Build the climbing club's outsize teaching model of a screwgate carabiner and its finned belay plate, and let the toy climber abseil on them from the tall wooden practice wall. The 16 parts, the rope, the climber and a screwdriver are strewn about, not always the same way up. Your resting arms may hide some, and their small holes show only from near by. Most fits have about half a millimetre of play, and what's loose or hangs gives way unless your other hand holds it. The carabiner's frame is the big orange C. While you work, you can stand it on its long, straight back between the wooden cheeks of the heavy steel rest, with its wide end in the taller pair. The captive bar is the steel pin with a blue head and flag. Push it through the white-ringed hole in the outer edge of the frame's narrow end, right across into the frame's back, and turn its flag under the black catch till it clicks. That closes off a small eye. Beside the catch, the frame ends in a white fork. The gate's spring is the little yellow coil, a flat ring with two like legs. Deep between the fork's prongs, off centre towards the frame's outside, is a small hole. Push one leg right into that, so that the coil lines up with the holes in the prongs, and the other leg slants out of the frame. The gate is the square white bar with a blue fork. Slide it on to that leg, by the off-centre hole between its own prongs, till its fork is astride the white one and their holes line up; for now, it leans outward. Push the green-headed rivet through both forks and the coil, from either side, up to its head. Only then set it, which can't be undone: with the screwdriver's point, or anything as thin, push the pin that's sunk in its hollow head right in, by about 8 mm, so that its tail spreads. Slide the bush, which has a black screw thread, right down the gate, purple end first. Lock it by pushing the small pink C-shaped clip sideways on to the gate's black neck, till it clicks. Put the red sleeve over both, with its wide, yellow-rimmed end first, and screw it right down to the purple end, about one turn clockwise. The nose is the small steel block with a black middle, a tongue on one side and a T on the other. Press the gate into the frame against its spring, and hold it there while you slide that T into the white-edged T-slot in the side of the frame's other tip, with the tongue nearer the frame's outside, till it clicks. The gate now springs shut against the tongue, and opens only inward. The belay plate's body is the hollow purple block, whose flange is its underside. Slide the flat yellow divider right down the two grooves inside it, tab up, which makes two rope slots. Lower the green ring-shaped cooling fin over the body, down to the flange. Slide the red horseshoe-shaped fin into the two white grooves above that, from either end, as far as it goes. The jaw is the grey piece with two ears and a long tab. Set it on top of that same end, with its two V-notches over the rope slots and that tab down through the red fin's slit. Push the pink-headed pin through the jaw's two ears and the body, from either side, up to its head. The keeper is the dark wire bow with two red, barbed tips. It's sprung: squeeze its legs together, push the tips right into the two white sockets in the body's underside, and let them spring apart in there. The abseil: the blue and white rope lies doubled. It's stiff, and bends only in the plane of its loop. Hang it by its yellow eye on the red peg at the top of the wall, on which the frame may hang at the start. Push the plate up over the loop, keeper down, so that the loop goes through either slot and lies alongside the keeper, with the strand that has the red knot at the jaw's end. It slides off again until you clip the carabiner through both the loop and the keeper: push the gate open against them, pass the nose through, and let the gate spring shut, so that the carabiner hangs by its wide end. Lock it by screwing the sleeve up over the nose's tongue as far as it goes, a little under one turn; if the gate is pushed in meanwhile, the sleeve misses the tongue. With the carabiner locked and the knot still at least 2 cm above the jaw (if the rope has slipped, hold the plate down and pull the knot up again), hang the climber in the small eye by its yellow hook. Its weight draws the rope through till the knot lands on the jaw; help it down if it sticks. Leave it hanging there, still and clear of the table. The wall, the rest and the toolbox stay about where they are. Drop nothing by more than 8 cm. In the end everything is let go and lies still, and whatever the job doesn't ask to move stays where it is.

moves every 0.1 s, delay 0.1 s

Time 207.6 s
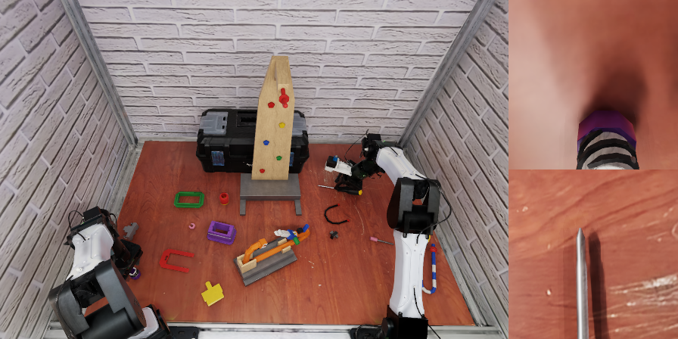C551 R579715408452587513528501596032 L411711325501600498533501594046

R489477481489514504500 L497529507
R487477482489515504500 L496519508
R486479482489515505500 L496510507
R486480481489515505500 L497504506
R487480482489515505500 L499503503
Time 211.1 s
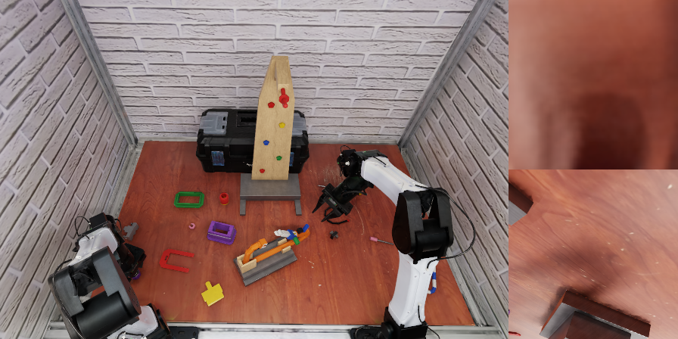C551 R552701366447582480567527431036 L410719326500600500535500594046

R492486479487514496500
R492486479487514496500
R495487482491510497500
R496488482491509497500
R496488482491509497500
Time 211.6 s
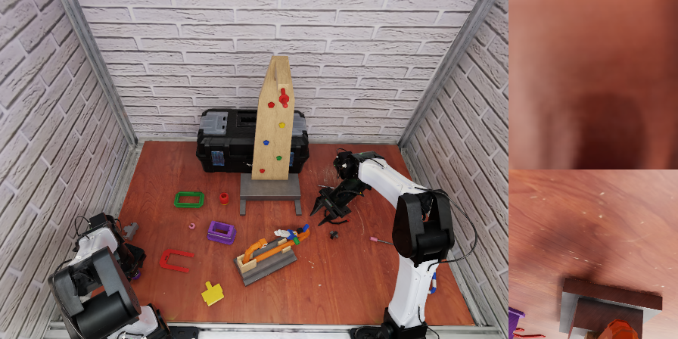C551 R550700363447581477556514419036 L410719326500600500535500594046

R496488482491508498500
R495488481491508498500
R495488481491509497500
R496488481491508497500
R497488484494506498500
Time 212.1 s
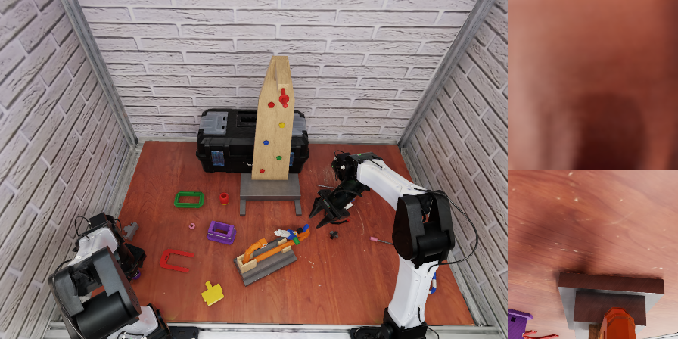C551 R548699360447581474548504413036 L410719326500600500535500594046

R499489486496504499500
R500490487497502499500
R500490488
R500490489
R500490489
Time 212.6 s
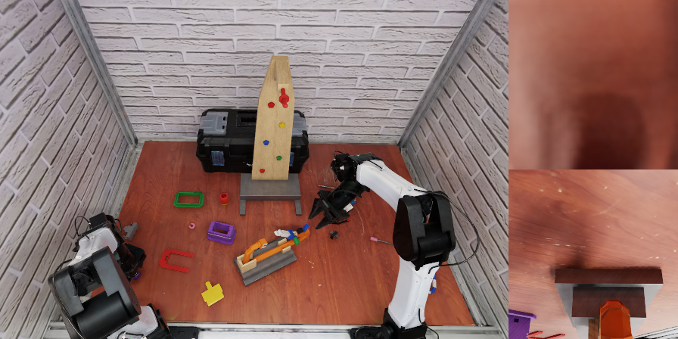C551 R548699359446580474545500410036 L410719326500600500535500594046

R500492490
R500495493
R500499496
hold
hold
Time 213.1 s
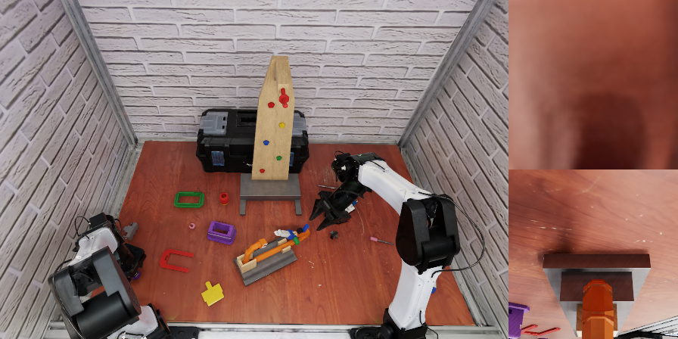C551 R547696356447580473545500410036 L410719326500600500535500594046

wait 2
L500500500500500500492
L500500500500500500492
L500500500500500500484
L500500500500500500484
L500500500500500500484
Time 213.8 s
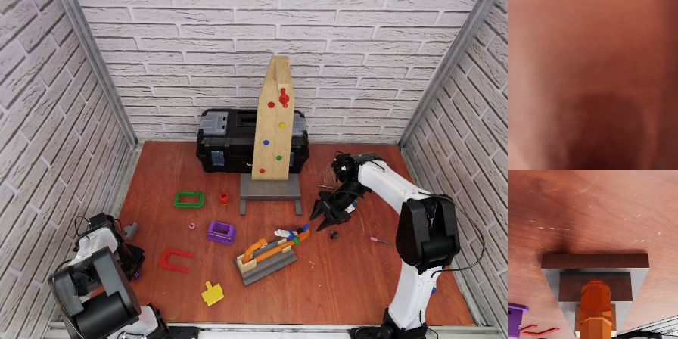C551 R547696356447580473545499410036 L410719326500600500535500594031

L500500500500500500484
L500500500500500500492
L500500500500500500492
L500500500500500500492
hold
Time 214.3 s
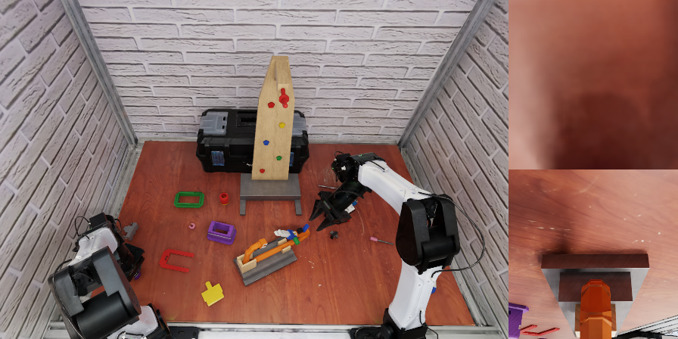C551 R547696356447580473545499410036 L410719326500600500535500594028

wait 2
R496507499 L500490500
R492512497 L500481501
R493512498 L500481500
R492510500 L501480499
R493509503 L503481496
R493510502 L502481496
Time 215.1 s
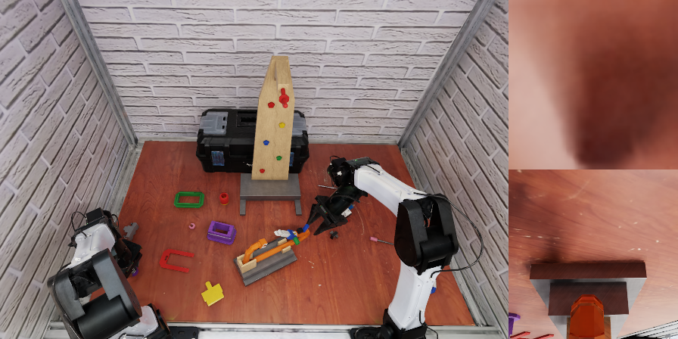C551 R545700354448580471545498411036 L410714327500600499535500594028

R493508502 L502483497
R493507502 L502489497
R494507502 L502493497
R494508501 L501495498
R494508501 L500496499
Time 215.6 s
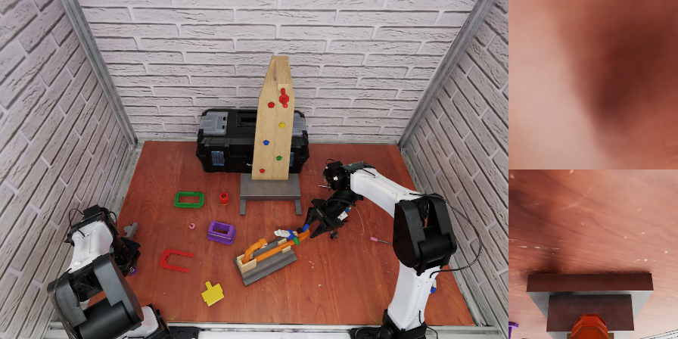C551 R543703353448580472545498411036 L410711327501600498535501594028

R494508502 L500496500
R495505502 L500496501
R497503503 L500496501
R498502503 L500498500
R499501503
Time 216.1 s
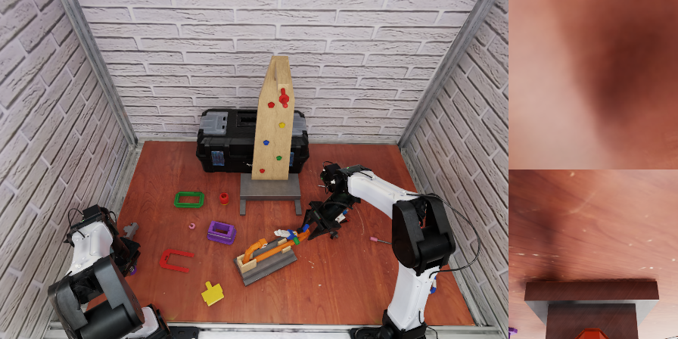C551 R542705353447580472545499411036 L410710327500600499535501594028

R499501502
R499501502
R499501502
R499501501
hold
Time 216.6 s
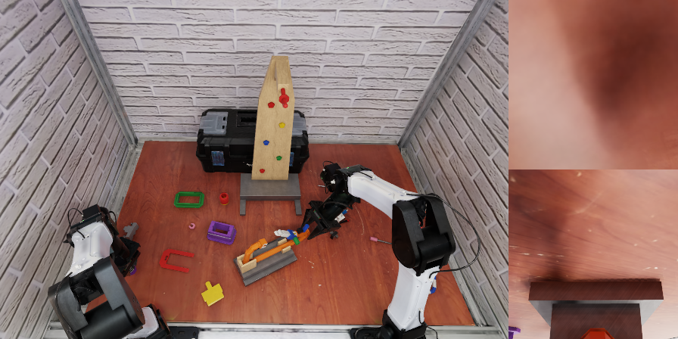C551 R541705353447580473545499411036 L410709327500600500535500594028

hold
R500501500500500500464
R500501500500500500464
R500501500501500500485
R500501501501500500485
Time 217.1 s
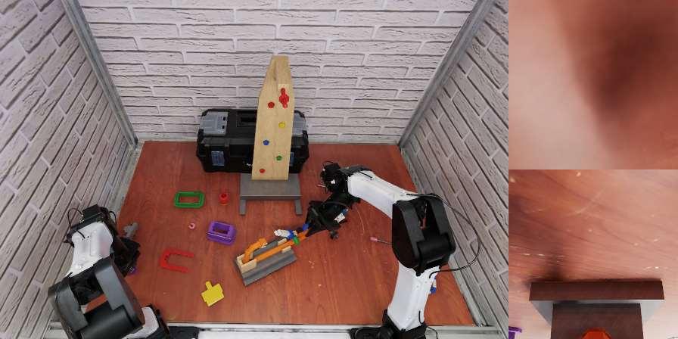C551 R541705353447580473544499410016 L410709327500600500535500594028

R500501501501500500485
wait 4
L510495502503507500490
L521490505506515500490
L530487506508521500490
L534488503508524498490
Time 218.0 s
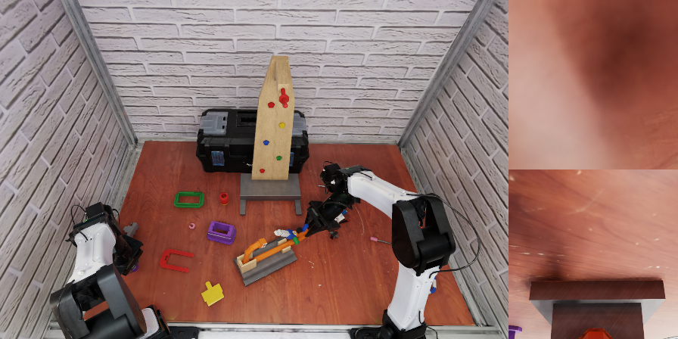C551 R541705353446580473544499410016 L413707329498600505542496591028

L534491501507525498490
L534492500506525498490
L534492501507525499490
L533492502507525499490
L531493502507525499490
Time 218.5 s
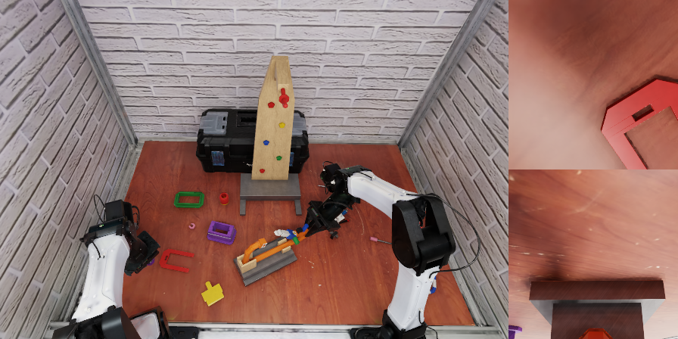C551 R541705353446580473544499410016 L426701331501598518568486572028

L531493503507525499490
L531493503508525500490
L531492504508526500490
L530491505509525500490
L530491506509525500490
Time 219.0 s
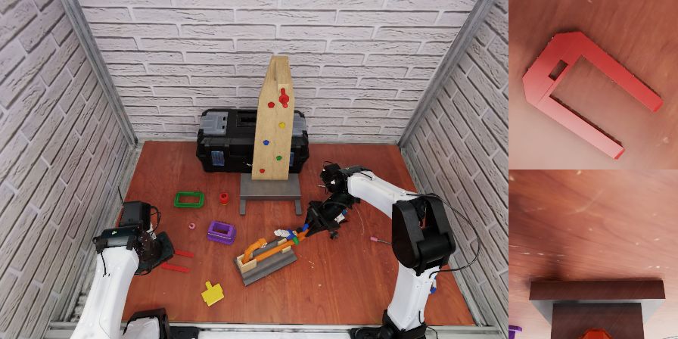C551 R541705353446580473544499410016 L439696332509596527587480544027

L531489508510525500490
L531488510511525500490
L532485512512525500490
L532483515513525500490
L534479517514525500490
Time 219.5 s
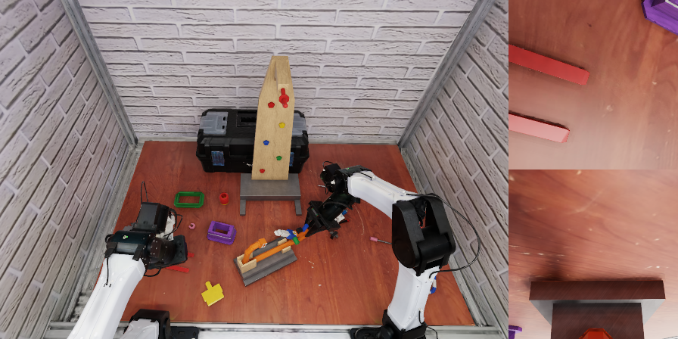C551 R541705353446580473544499410016 L451693331518593531597477512027

L535476519515525500490
L537475519516525499490
L538476519515525499490
L540476518514525499490
L542475518514525499490
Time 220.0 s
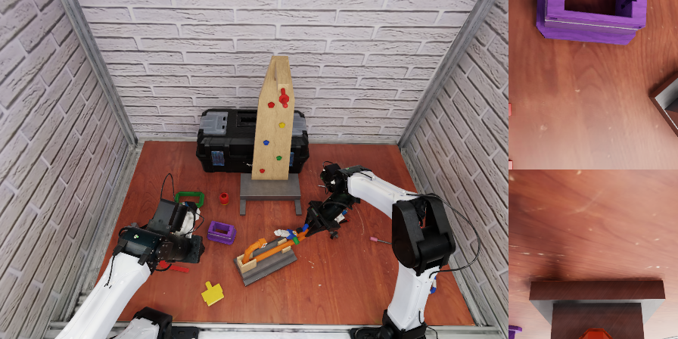C551 R541705353446580473544499410016 L464687333528589535595479478027

L542476518515524498490
L541477517514523498490
L539478516513521498490
L539478515513520498490
L538479514513519497490
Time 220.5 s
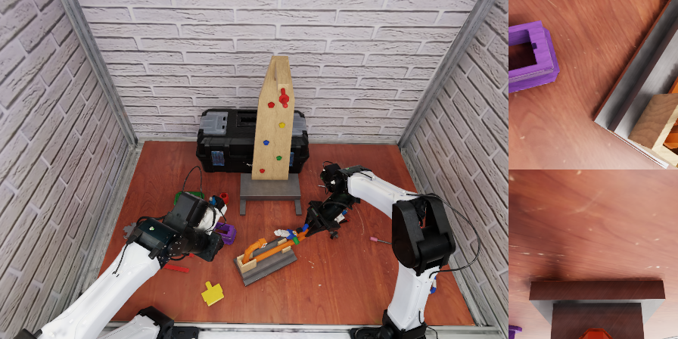C551 R541705353446580473544499410016 L477681335538586535584483449027

L538480513513519497490
L539480512512518497490
L541480511512518497490
L542480510512518497490
L542481510512518497490
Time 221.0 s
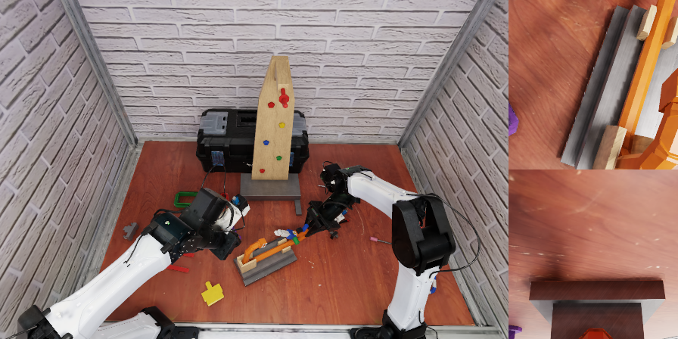C551 R541705353446580473544499410016 L490677336546583532570489430027

L542482510512518496490
L543482509512518496490
L533484509510513496490
L532486509510512496490
L530489510509510496490
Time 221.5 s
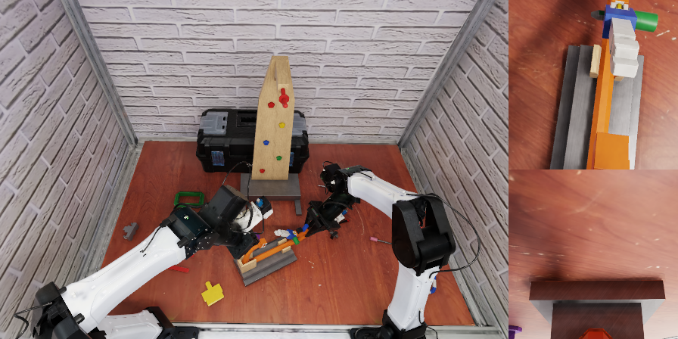C551 R541705353446580473544499410016 L501675335552580529555495417027

L531491509508510496490
L529491510507509496490
L524493511507506495490
L521494512506504495490
L519496511505503495490
